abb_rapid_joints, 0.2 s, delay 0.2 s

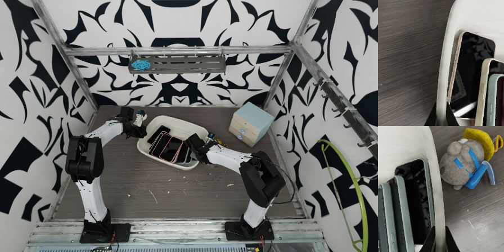R joints 38 99 62 -30 23 61, 342 -122 62, 51 -9 -86, -42 -89 -16, 9. L joints -8 117 87 -32 16 6, 480 197 63, 39 -33 -86, -33 -92 21, 8. Camera -128 -42 885, 63 -1 -78, -2 -100 0
T_ROB_R: MoveAbsJ [37.6,99.1,62.1,-30.5,23.0,61.0], vmax, fine, tool0;
T_ROB_R: g_MoveTo 8.9;
T_ROB_L: MoveAbsJ [-7.7,116.9,86.8,-32.5,16.3,5.9], vmax, fine, tool0;
T_ROB_L: g_MoveTo 8.3;

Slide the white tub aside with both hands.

T_ROB_R: MoveAbsJ [40.2,96.2,60.4,-31.6,24.0,60.4], vmax, fine, tool0;
T_ROB_R: g_MoveTo 0.0;
T_ROB_L: MoveAbsJ [-6.8,110.5,78.7,-29.7,16.3,8.7], vmax, fine, tool0;
T_ROB_L: g_MoveTo 0.5;
